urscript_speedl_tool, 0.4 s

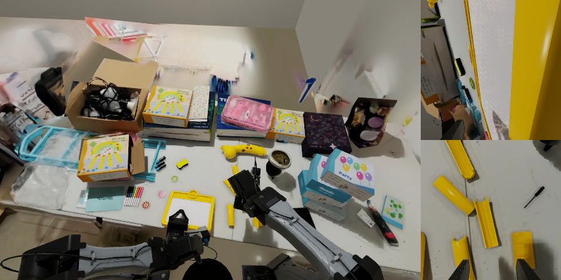R 162 738 304, 13 88 45, 97 -2 -24, 45. L -88 804 258, 5 52 85, -12 85 -51, 50. Camera 849, 2 79 62, 100 -3 0

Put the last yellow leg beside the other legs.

speedl(in_tool([0.012, -0.001, -0.022, 0.00, 0.01, -0.02]), a=5) # right
rq_move(126) # right
speedl(in_tool([0.001, 0.052, -0.044, -0.13, 0.01, 0.00]), a=5) # left
rq_move(116) # left
